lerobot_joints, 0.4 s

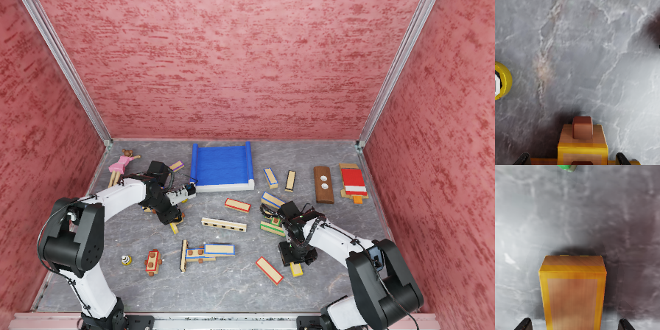R joints 25 84 42 -49 0 12, 195 -216 20, 0 0 -100, 21 -98 0, 57. L joints -12 105 67 -40 11 44, 353 194 38, 16 -23 -96, -85 -53 -2, 56. Camera -126 -62 893, 64 0 -77, 0 -100 0
{"right_j1.pos": 24.7, "right_j2.pos": 83.7, "right_j3.pos": 42.4, "right_j4.pos": -48.9, "right_j5.pos": 0.1, "right_j6.pos": 12.4, "right_grip.pos": 59, "left_j1.pos": -12.4, "left_j2.pos": 104.7, "left_j3.pos": 67.4, "left_j4.pos": -40.5, "left_j5.pos": 11.4, "left_j6.pos": 44.1, "left_grip.pos": 59}

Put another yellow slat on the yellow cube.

{"right_j1.pos": 24.7, "right_j2.pos": 83.6, "right_j3.pos": 41.7, "right_j4.pos": -48.2, "right_j5.pos": 0.0, "right_j6.pos": 12.8, "right_grip.pos": 60, "left_j1.pos": -12.9, "left_j2.pos": 106.4, "left_j3.pos": 67.0, "left_j4.pos": -39.8, "left_j5.pos": 11.5, "left_j6.pos": 44.4, "left_grip.pos": 60}
